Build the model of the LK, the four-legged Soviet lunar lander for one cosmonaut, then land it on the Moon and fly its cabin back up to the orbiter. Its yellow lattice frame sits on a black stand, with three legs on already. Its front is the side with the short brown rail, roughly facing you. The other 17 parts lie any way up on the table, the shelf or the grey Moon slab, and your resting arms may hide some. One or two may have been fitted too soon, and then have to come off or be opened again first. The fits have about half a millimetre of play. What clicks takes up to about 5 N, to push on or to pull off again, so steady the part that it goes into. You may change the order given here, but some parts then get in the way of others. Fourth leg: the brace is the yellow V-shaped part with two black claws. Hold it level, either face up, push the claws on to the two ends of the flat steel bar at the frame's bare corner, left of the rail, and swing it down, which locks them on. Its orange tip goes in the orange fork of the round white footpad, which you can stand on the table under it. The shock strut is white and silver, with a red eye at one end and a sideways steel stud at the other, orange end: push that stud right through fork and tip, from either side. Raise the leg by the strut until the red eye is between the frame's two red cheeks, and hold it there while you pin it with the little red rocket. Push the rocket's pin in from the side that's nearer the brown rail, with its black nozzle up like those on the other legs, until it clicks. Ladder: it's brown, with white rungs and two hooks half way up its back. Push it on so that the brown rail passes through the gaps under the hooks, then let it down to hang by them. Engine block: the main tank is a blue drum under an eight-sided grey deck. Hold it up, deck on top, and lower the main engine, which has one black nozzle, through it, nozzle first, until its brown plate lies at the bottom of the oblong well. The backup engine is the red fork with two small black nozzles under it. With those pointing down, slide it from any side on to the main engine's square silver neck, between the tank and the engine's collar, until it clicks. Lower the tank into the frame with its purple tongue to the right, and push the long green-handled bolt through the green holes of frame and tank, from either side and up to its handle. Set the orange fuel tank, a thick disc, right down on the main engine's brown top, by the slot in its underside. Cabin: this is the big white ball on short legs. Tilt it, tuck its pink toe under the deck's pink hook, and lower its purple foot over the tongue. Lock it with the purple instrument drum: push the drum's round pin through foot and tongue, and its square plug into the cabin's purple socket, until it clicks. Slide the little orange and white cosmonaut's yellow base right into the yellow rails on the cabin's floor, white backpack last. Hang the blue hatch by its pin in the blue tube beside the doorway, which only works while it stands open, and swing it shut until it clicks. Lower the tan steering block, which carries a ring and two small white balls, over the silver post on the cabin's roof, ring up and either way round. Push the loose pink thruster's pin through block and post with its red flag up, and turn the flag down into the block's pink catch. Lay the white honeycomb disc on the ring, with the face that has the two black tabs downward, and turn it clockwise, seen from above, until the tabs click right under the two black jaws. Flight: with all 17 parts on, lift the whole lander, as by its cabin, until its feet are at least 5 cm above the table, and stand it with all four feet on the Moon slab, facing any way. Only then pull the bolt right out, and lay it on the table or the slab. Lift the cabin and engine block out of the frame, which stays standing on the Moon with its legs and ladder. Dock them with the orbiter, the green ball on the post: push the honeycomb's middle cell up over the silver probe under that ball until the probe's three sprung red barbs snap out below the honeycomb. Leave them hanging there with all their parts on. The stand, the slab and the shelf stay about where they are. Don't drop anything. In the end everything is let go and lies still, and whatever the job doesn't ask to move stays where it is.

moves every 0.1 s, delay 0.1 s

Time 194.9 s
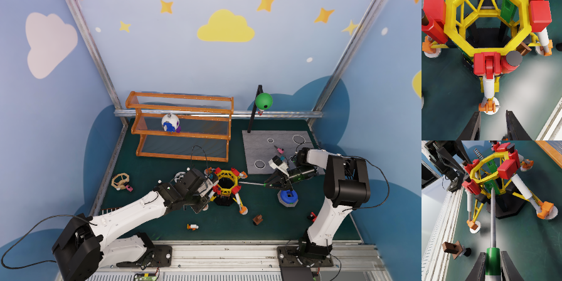C550 R564691343411544488509544589016 L500690329546582533562497422031

R499498492494500501490
R499498493494500501490
R500498493494500501490
R499498493494500501490
R499498492494500501490
R499498492494500501490
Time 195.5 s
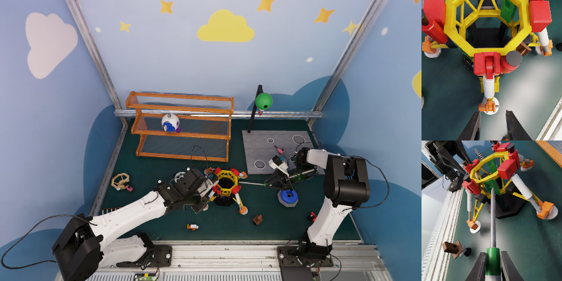C550 R564691343411543488509544589016 L500690329546582533562497422031

R499498492494500501490
R499498492494500501490
R499498492494501501490
R499498492494501501490
R499498493495500501490
R500498493495500501490
R507502505503502499490
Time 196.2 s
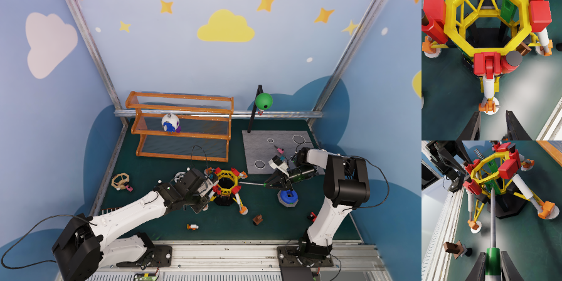C550 R564691343411543487509545589015 L500690329546582533562497422031

R515506517510503497490
R528508536518507495490
R537510550523510493490
R541515563524512493490
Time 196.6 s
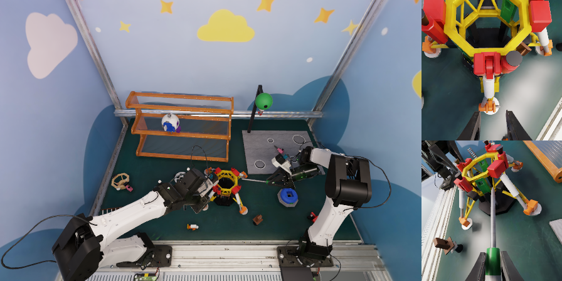C550 R571692351412548499516532593015 L500690329546582533562497422031

R542519571524512493490
R539524575522510493490
R538525577521510493490
R531528564516508495490
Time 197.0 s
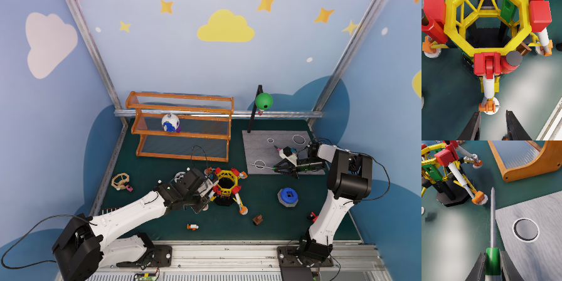C550 R584699373417552519527508596015 L500690329546582533562497422031

R525530552512507496490
R515530529506505499490
R508528513501503500490
R504517505
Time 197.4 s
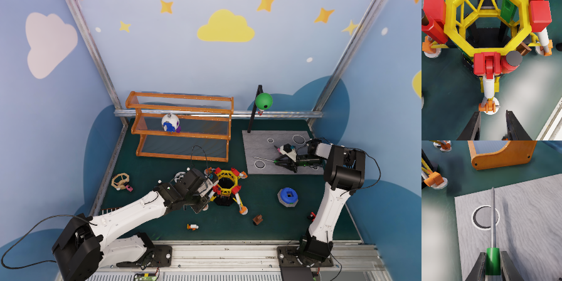C550 R589709384419552527531499595015 L500690329546582533562497422031

R503508503
R502502503
R502501502
R502501502
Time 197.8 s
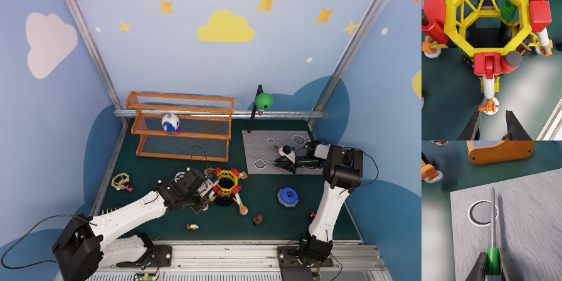C550 R589711384419553527531500595015 L500690329546582533562497422031

R502501502
R502501501
R502501501
R502501501
R502501501
R502501501
R502501501
hold
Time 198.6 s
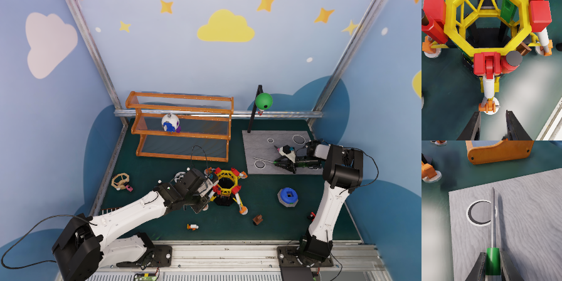C550 R590711385420553528532499595015 L500690329546582533562497422031

hold
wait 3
R499504499
R499507500
R499507499
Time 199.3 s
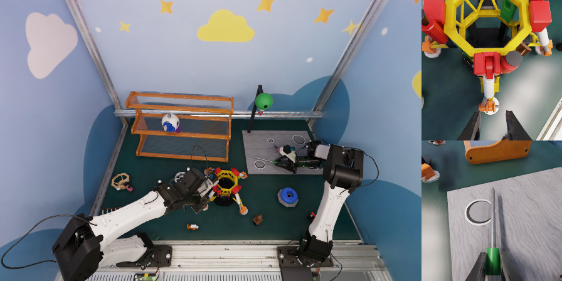C550 R590712385420553528533499594015 L500690329546582533562497422031

R499508498
R499508498
R498507498
R498505498
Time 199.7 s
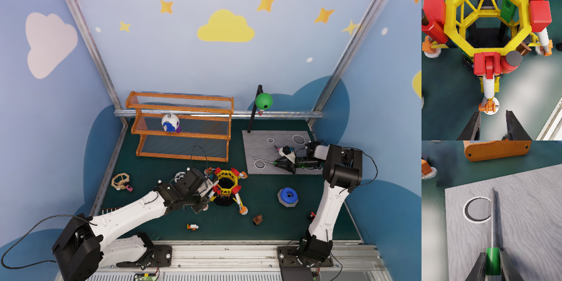C550 R590714385420553528533499594015 L500690329546582533562497422031

R499503498
R499501498
R499501498
R498501498
R499501498
R499501498
R499501498
R499501498
R498501498
R499501498
R499501498
R498501498
R498501498
R499501498
R499501498500500501521
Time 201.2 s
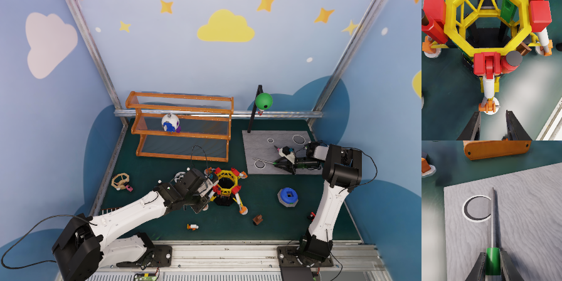C550 R590714385420553528533499594015 L500690329546582533562497422031

R498501498500500501521
R498501498500500501516
R498501497
R498501497
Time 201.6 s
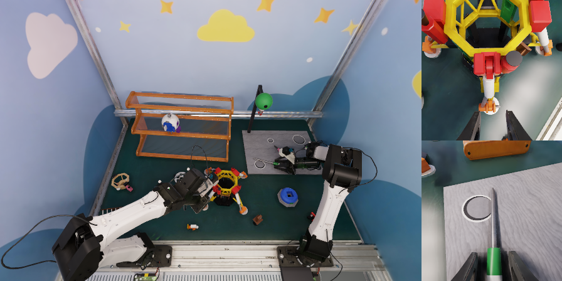C550 R590714385420552529533499594035 L500690329546582533562497422031

R499501497
R498501495499499501500
R497501493498498501500
R500499491498498501500
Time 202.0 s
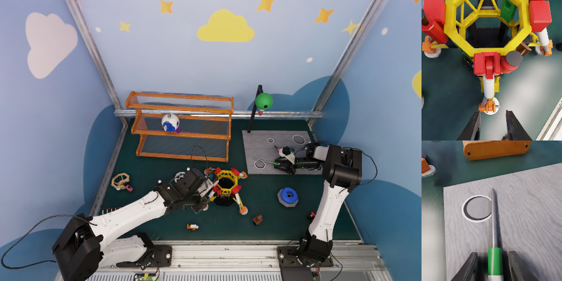C550 R590714385420552529533499594035 L500690329546582533562497422031

R503497489497498501500
R509494491498499500500
R515492495498501499500
R520489496498505497500
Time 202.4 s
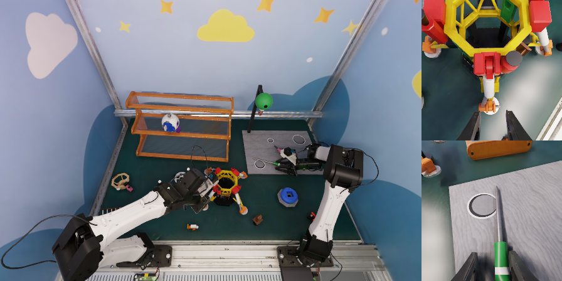C550 R592713383419552528534502594035 L500690329546582533562497422031

R523487496497508495500
R522487489493514492500
R519484484490518489500
R515481474486524487500
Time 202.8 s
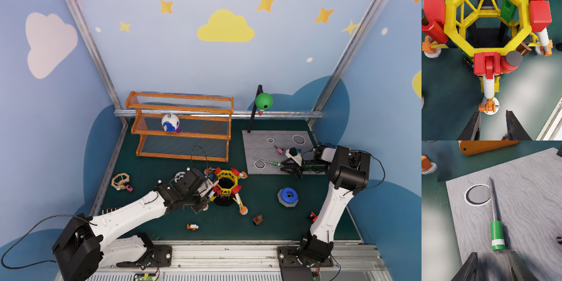C550 R598713379425557532545509589035 L500690329546582533562497422031

R513481470483529485500
R510484460480534484500
R509487455477538482500
R506488452477539481509
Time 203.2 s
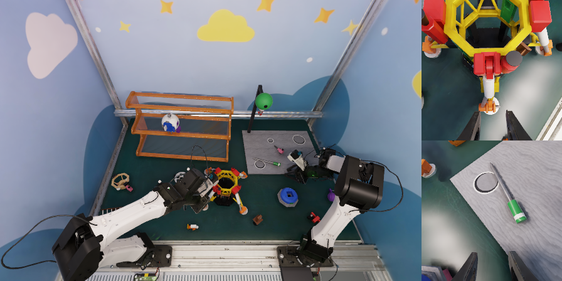C550 R600707365443573538570518570035 L500690329546582533562497422031

R504489451477540481509
R504489452479539481523
R506490450479540481518
R506491453481538482525
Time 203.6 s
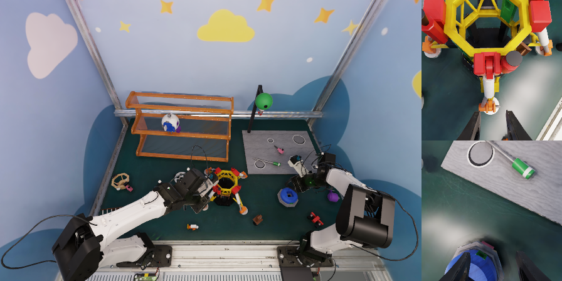C550 R598703349470589535591516538061 L500690329546582533562497422031

R505490456483537482516
R501493468488529485524
R498494479494522487516
R500505485495514490509
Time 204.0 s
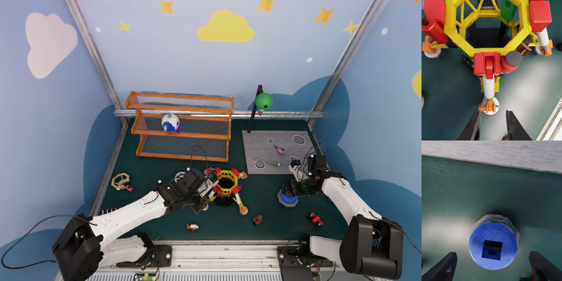C550 R595700340491596528599506512091 L500690329546582533562497422031

R503513487495509492500
R506511491497506494500
R505506496499503495500
R504500501501501495500
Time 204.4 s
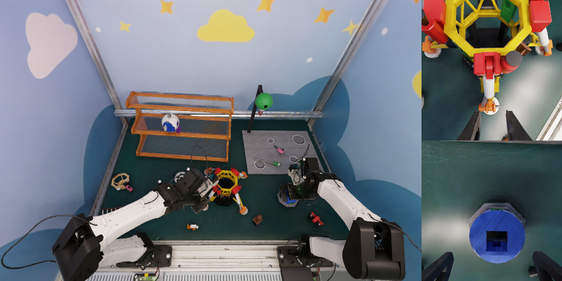C550 R594703336496597522600504504092 L500690329546582533562497422031

R503499502502500496500
R503499502502500496500
R503498502502500496500
R503498502502500496500
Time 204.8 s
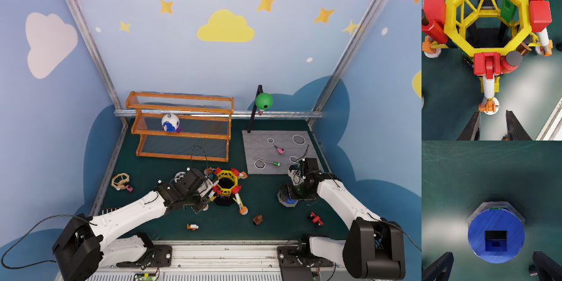C550 R595703336496598522600503503092 L500690329546582533562497422031

R503498502502499496500
R503498502502499496500
R503498502502499496500
R503498502502499496500
R502498502502499497500
R502498503503499497500
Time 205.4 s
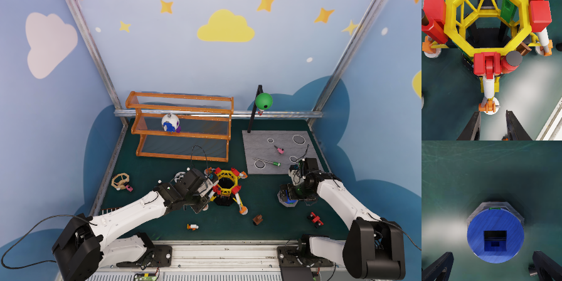C550 R595703336497598522600502503092 L500690329546582533562497422031

R502498502502499497500
R502498502502499497500
R502498502502499497500
R502498502502499498500
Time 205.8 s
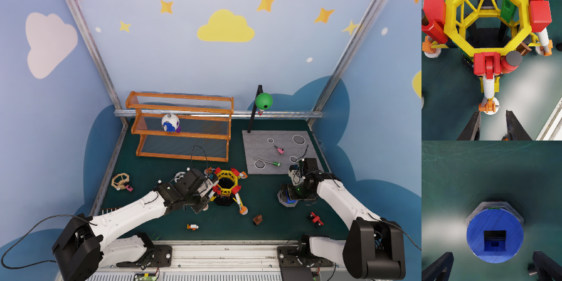C550 R595703336498598522600502503092 L500690329546582533562497422031

R502498503502499498500
R501503508502498497500
R501506512502498497500
R502506513502498497500
R502506513503498497500
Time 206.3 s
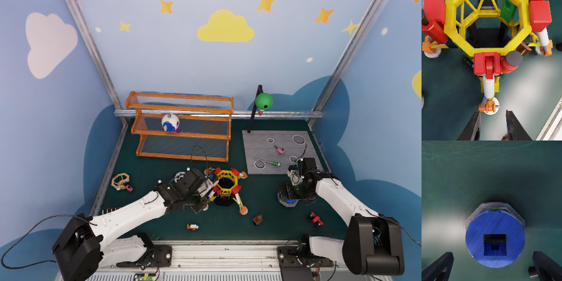C550 R595706336498598520600502503092 L500690329546582533562497422031

R502506512504498497500
R502506511504498498500
R501508507503498498500
R501507505503499498500
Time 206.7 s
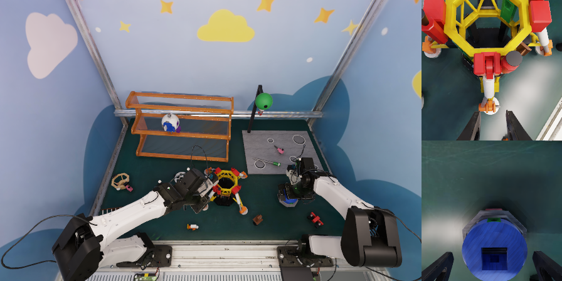C550 R595708338498598520600501503092 L500690329546582533562497422031

R501508504502499498500
R501508504502498498500
R501505505502498498500
R501502505502498498500
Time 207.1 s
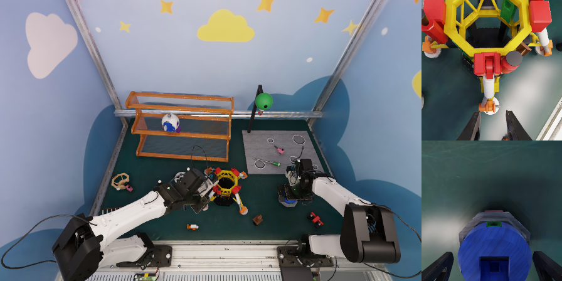C550 R595711338498598519600501503092 L500690329546582533562497422031

R501500505503498498500
R501499504503498498500
R501499504503498498500
R501499503502498498500
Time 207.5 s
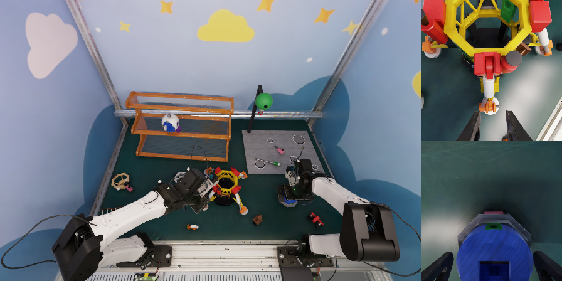C550 R595711338498598520600501503092 L500690329546582533562497422031

R501499503502498498500
R501498503502498498500
R501499503502498498500
R501499503502498498500
R501499503502498498500
R501499503502498498500
R501499503502498498500
R501499503502498498500
R501499502
R501499501
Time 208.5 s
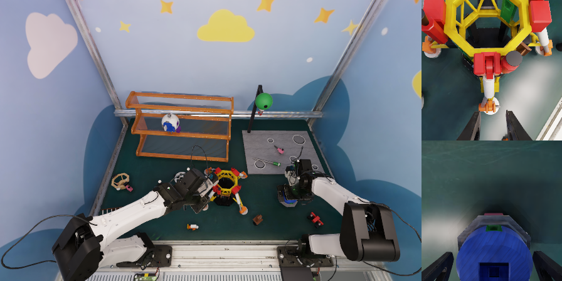C550 R595711339499598521600500504092 L500690329546582533562497422031

hold
hold
R501499501501500499468
R500499501501500499468
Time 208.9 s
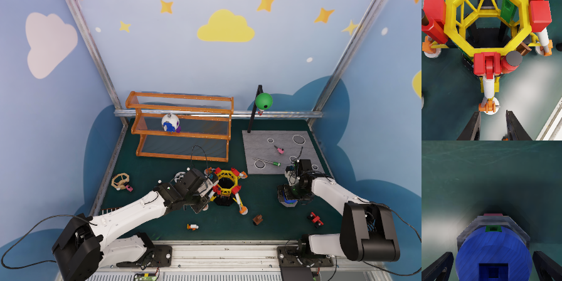C550 R595711339499598521600500505078 L500690329546582533562497422031

R500498501501500500482
R500498501501500500485
R500498501501500500485
R500498501501500500485
R500498501
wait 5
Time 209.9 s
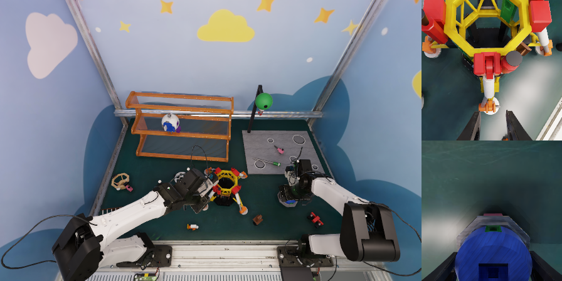C550 R595711339500598521600499505075 L500690329546582533562497422031

hold
hold
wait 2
R500496495498500500490 L498497496491497496500
R500492491495500500490 L496494491483494491500
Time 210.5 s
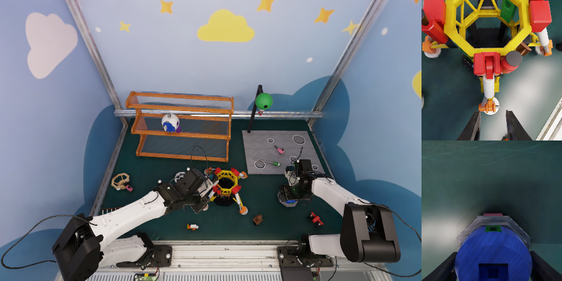C550 R595711339500598521600499505075 L500690328546582533562496422031

R495480497500498500490 L491481499476487485500
R490468507505496501490 L489468506473481480500
R474455518515488501490 L487455516471475476500
R460449523521482502490 L485451519469472474500
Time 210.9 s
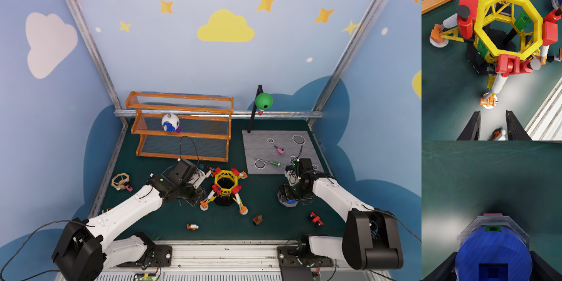C550 R592704339499597526600499510075 L495682334554580527574471439031

R446449521525475502490 L483452521467470473500
R440449521527472502490 L483454520466470473500
R435447525530470503490 L483454520465470472500
R432443530533470504490 L483453521465470471500
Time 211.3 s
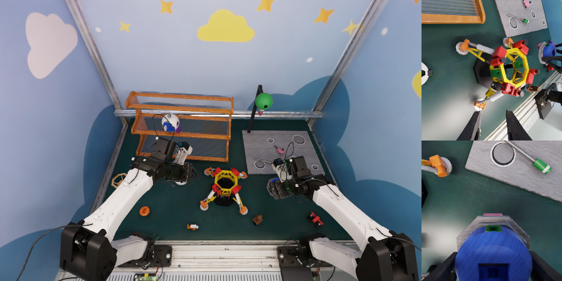C550 R574691343485588545592495540075 L487667346564572528577440478031

R431440534535470505490 L482452523465469470505
R429436536537470506490 L482452523465469470505
R428434536539471507490 L481452524467470470507
R426432536540471508490 L480452526469471471505
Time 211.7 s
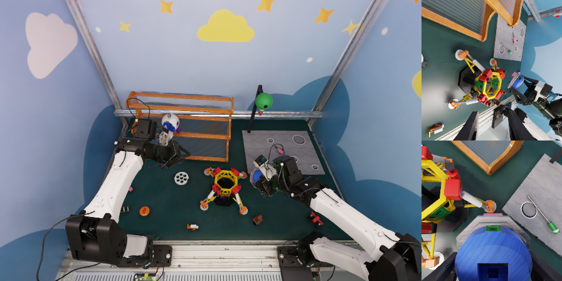C550 R553678349465571560574482565075 L479651358572562533558421522037

R425434534540471508490 L481457524473475474506
R424432532541471509490 L483461522477478477500
R423431530542471510490 L489472514483484482500
R424431528542470510490 L492479509487489486500
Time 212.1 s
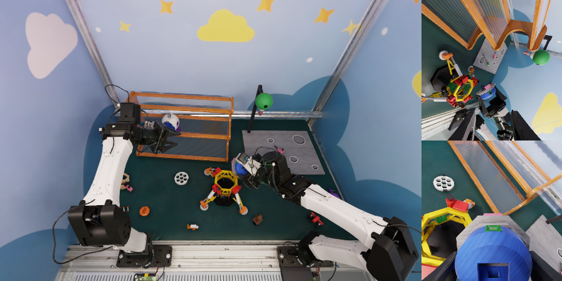C550 R532669356444551565554462575075 L472639368574553541532418549042

R425433528542470510490 L497488503491495491500
R427435527542470510490 L500493501494498493500
R429440526540471510490 L502498498495500495500
R431444525538472510490 L502499497496500496500
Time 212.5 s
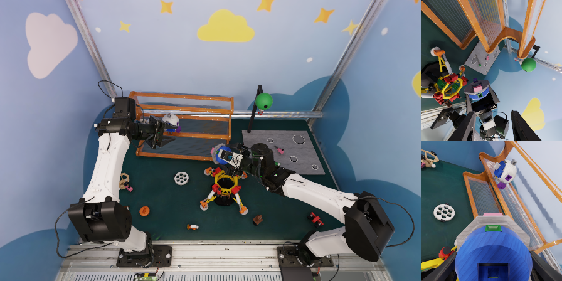C550 R512660365425530559534441573075 L471636369574551543525420554042

R438448524534475509490 L502499497497500497500
R444452523530478509490 L502499497497500497500
R458459518524484508490 L501499498498501497500
R468466514519488508490 L501499497498501497500
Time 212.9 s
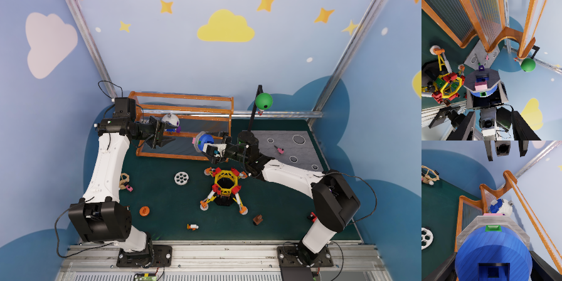C550 R495651374413513547522425563075 L471636369574551543524420555042

R481476507513492506490 L502499497498501497500
R488481504509495506490 L502499497498501497500
R493485502507497505490 L501499497498501497500
R495485502506497505490 L501499497498501497500
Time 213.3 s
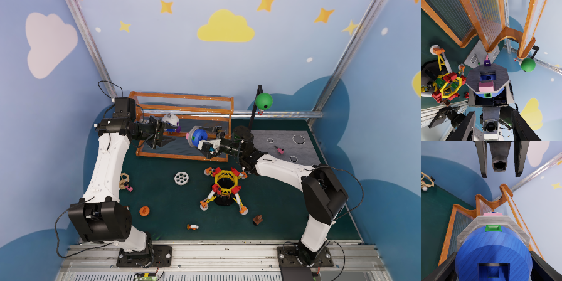C550 R491648376410509543521421558075 L471636369575551542524420555042

R495487502505498504490 L501499498498501497500
R495488502505498504490 L501499498498501498500
R495488503504498504490 L501499497498501498500
R495488503504498504490 L501500498498501498500
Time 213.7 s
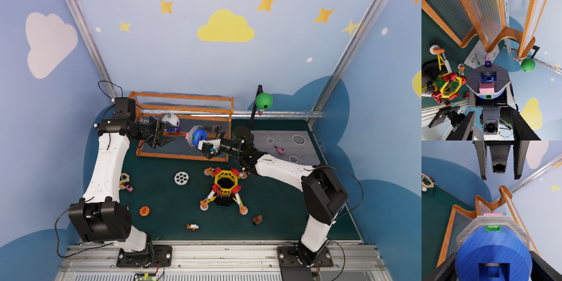C550 R491648375410508543520421558075 L471636369575551542524420555042

R495488503504498504490 L501499498498501498500
R495488503504499504490 L501499498
R495488503504499504490 L501499498
R495488504504499504490 L501499498
R495488504504499504490 L501499498
R495488504504499504490 L501499499
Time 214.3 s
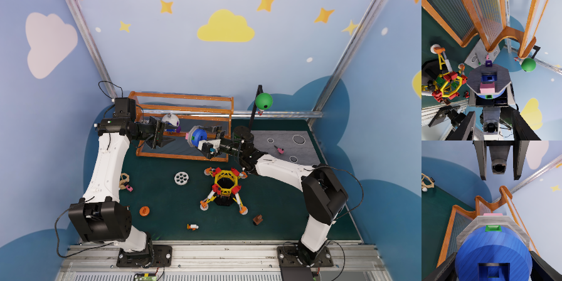C550 R491648375410508543520421558075 L471636369575552542524421556042

R495488504504499504490 L501498499
R495488504504499504490 L501498499
R496489503504499504490 L501498499
R498492501503499503490 L501498499
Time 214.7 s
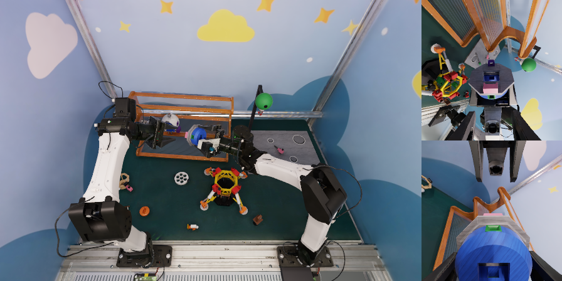C550 R490646376410505543522420556075 L471636369575552542524421556042

R499496500 L501498499
R499498500 L501498499
L501498499
L501498499
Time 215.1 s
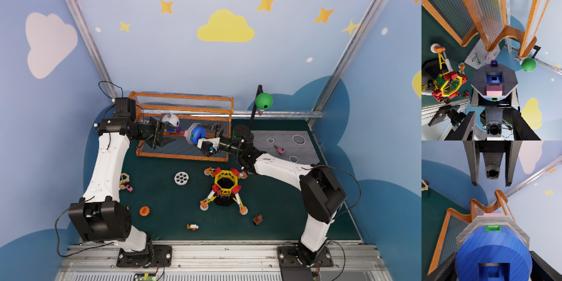C550 R490645376410504543523419555075 L471636369575551541523421556042

hold
hold
hold
hold
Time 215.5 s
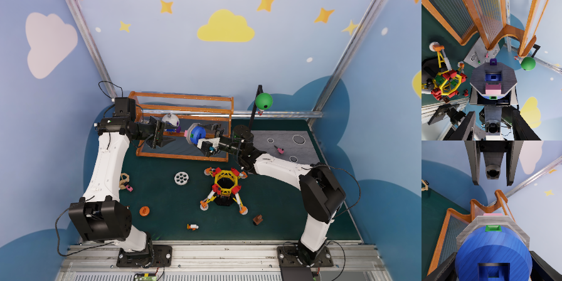C550 R490645376409504542522419555075 L471636368576551541523421556042

hold
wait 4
L503502504501499500500
L506504507
L509506509
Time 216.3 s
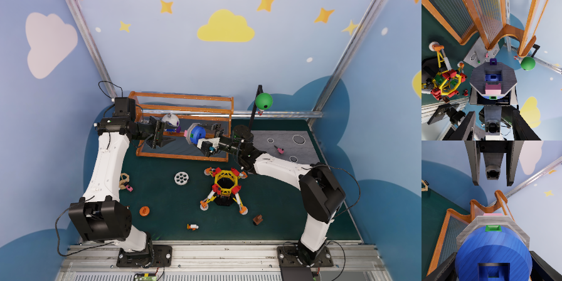C550 R490645376409503542522419554075 L471635369576550542522420556042

L511510510
L512513509500498500500
L510514509
L507512509
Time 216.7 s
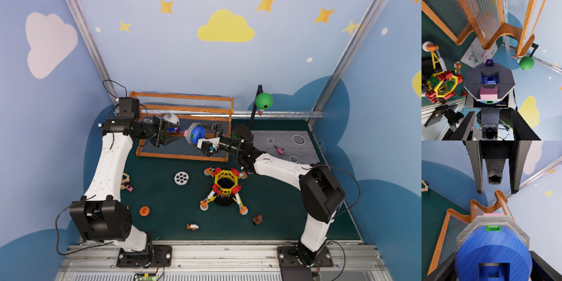C550 R490645376409503542523419555075 L475637371577549541521420556042

L506508508
L507508506501499502500
L507510505
L506510504
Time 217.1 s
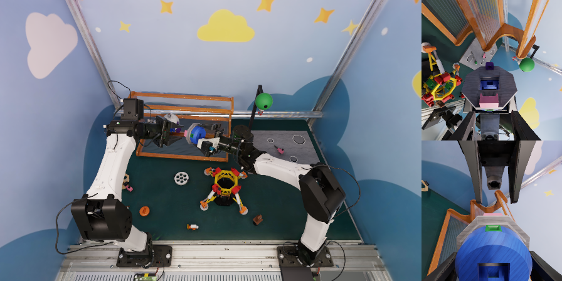C550 R490645376409503542523419555075 L477637372577549541521419555042

L503510504
L501510504
L501509503
L501509503
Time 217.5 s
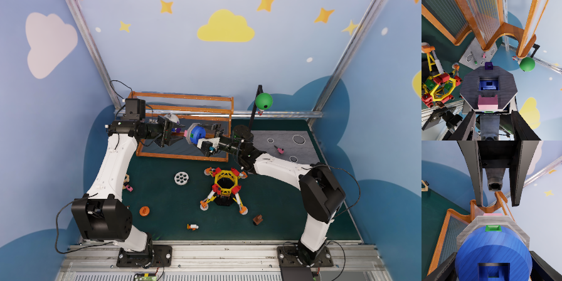C550 R490645376409503542523419555075 L477638372577549542521419555042

L501509503
L501510502
L501510502
L501509502
L501508502
L501508502
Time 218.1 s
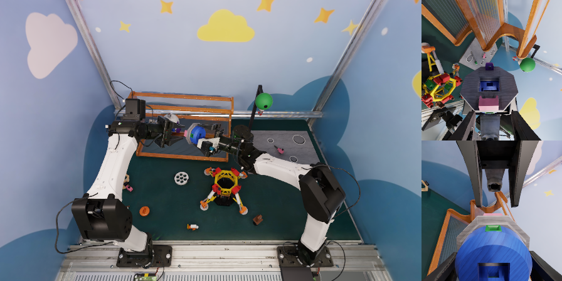C550 R490645376409503542523419555075 L477638372577549542521419555042

L501508502
L501508502
L501508502
L501508502
L501507502
L500504502
hold
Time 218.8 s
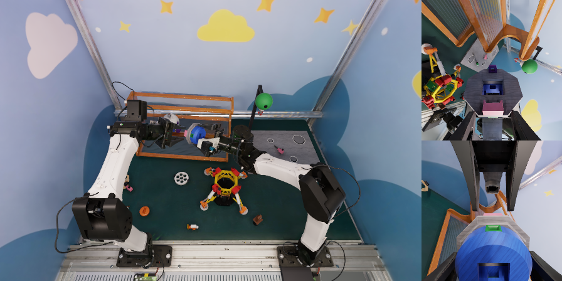C550 R490645376409503542523419555075 L478640373576550542522420556042

hold
hold
hold
hold
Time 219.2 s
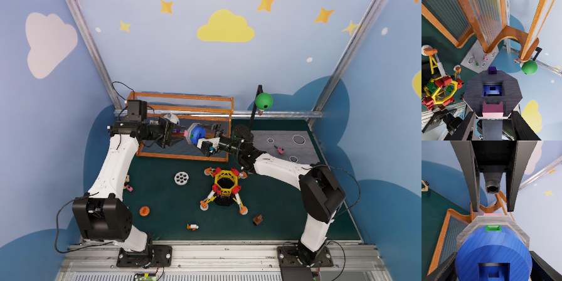C550 R490645376409503542523419555075 L478640373576550542522420556042

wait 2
L503501500
L505502502
L507503503
L506503504
L503502503
L501502503
